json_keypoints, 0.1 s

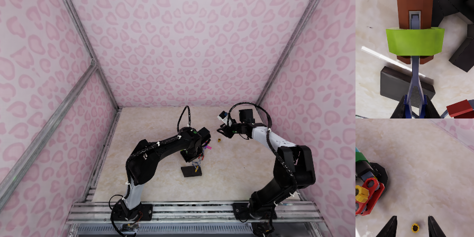R 413 -190 144, 51 55 -67, 75 -66 3, 38. L 247 0 86, 7 -1 -100, 50 -86 5, 22. Camera -133 67 872, 66 0 -75, -1 -100 -1
{"right": {"points": [351.9, -256.5, 223.4, 390.8, -171.5, 142.7, 434.3, -209.4, 144.4]}, "left": {"points": [239.0, 2.1, 205.4, 257.4, -17.7, 86.6, 236.3, 18.3, 84.7]}}

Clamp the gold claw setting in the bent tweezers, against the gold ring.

{"right": {"points": [335.1, -278.5, 190.1, 390.8, -192.8, 121.3, 428.4, -234.8, 122.5]}, "left": {"points": [239.0, 2.2, 205.4, 256.2, -15.4, 86.5, 237.6, 16.2, 84.8]}}
